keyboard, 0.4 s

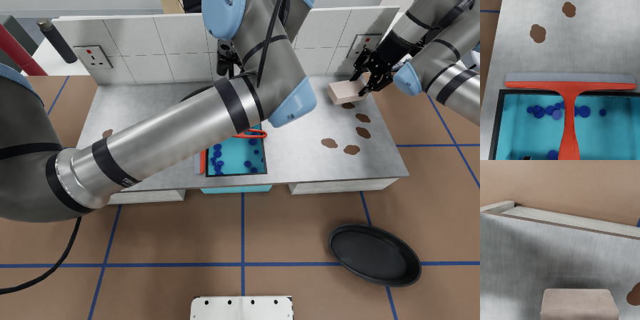R 377 523 561, -33 94 -8, 23 0 -97, 58. L -6 461 401, -31 95 -4, -6 2 100, 80. Camera 700, -1 87 49, 100 1 0

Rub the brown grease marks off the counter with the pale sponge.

R> d1 f21 x39 L> a2 r1 s11 i1 l3
